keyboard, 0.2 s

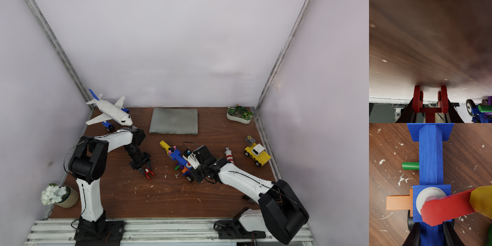R 54 826 365, -35 87 34, 69 -1 73, 28. L -189 871 379, 38 85 -37, 70 0 71, 34. Camera 896, 0 78 63, 100 -1 0

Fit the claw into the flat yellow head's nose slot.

R> s1 x14 L> x14
